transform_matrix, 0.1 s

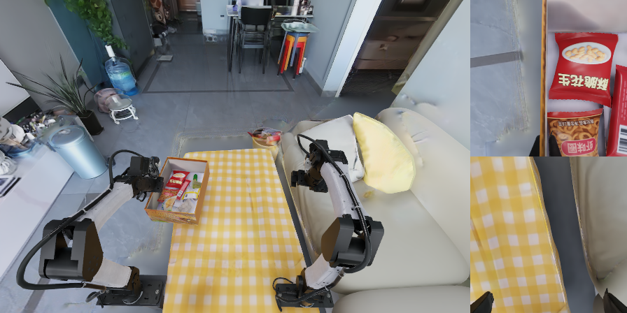R 343 -336 615, 24 0 -97, -14 -99 -3, 91. L 387 298 550, 59 -4 -81, -8 -100 0, 4. Camera -119 -42 1275, 69 -1 -72, 1 -100 2
right matrix: 0.961 -0.140 0.240 0.343 -0.144 -0.990 -0.001 -0.336 0.237 -0.034 -0.971 0.615; gripper: 0.091
left matrix: 0.807 -0.076 0.585 0.387 -0.064 -0.997 -0.040 0.298 0.587 -0.005 -0.810 0.550; gripper: 0.004

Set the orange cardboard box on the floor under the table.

right gripper: 0.092
left matrix: 0.817 -0.068 0.572 0.371 -0.060 -0.998 -0.034 0.334 0.573 -0.007 -0.819 0.543; gripper: 0.000
